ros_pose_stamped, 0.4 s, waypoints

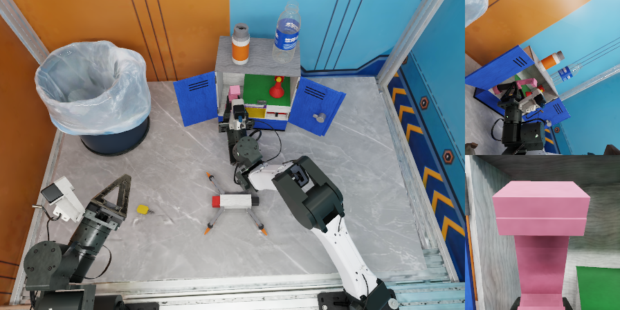R 556 -12 159, 96 6 28, 7 -100 -3, 26. L 246 231 295, 90 -43 7, -27 -43 86, 93. Camera 2 18 860, 47 -3 -88, -5 -100 0
right_pose: {position: {x: 0.5560, y: -0.0124, z: 0.1587}, orientation: {x: -0.599, y: -0.009, z: -0.800, w: 0.038}}
right_gripper: {position: 0.0258}
left_pose: {position: {x: 0.2462, y: 0.2312, z: 0.2950}, orientation: {x: 0.654, y: 0.200, z: 0.537, w: 0.494}}
left_gripper: {position: 0.0927}

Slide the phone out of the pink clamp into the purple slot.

right_pose: {position: {x: 0.5554, y: -0.0131, z: 0.1544}, orientation: {x: -0.630, y: -0.017, z: -0.776, w: 0.027}}
right_gripper: {position: 0.0156}
left_pose: {position: {x: 0.2463, y: 0.2314, z: 0.2949}, orientation: {x: 0.654, y: 0.201, z: 0.537, w: 0.494}}
left_gripper: {position: 0.0925}
